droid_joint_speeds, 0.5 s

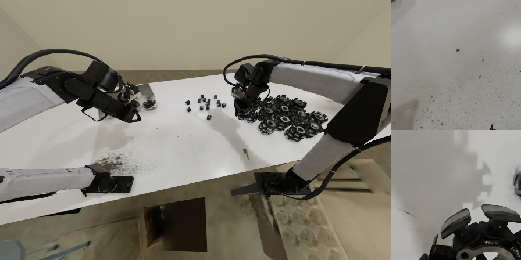R joints 28 107 92 -71 2 8, 326 -229 134, 9 2 -100, 35 -94 2, 34. L joints -25 74 69 -64 1 1, 256 284 191, 33 -15 -93, -43 -90 0, 47. Camera -61 1 573, 54 1 -84, 0 -100 -1

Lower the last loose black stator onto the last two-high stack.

[-0.37, -0.01, -0.11, 0.10, -0.03, -0.20, 1.00, 0.00, 0.00, 0.00, 0.00, 0.00, 0.00, 0.49]
